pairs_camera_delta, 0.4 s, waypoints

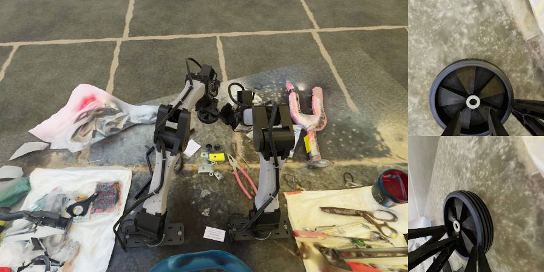R 68 -88 1085, -55 -6 83, 63 62 46, 0. L 18 -114 1088, 19 32 93, 86 40 -31, 28. Camera 897, 0 -54 -84

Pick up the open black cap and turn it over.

R: position x=+0 y=-4 z=-3 rotation rx=-0.8 ry=+0.1 rz=-0.2 | L: position x=-7 y=+6 z=-60 rotation rx=+1.9 ry=+0.5 rz=-0.7 grip=+2
